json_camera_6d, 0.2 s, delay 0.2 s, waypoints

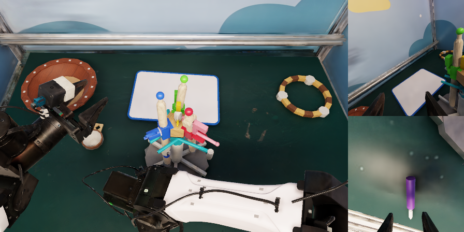R -33 256 615, -2 54 84, 91 -34 24, 37. L -171 -46 530, 61 -67 42, 77 63 -12, 58. Camera 703, 1 -54 -84
{"right": {"position": [-0.033, 0.256, 0.615], "rotation": [-0.415, -0.771, 0.483, 0.910, -0.338, 0.241], "gripper": 0.037}, "left": {"position": [-0.171, -0.046, 0.530], "rotation": [0.183, -0.397, -0.899, 0.770, 0.627, -0.121], "gripper": 0.058}}

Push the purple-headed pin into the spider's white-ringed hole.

{"right": {"position": [-0.031, 0.269, 0.635], "rotation": [-0.416, -0.762, 0.496, 0.909, -0.349, 0.227], "gripper": 0.037}, "left": {"position": [-0.171, -0.046, 0.530], "rotation": [0.185, -0.398, -0.898, 0.768, 0.629, -0.121], "gripper": 0.058}}
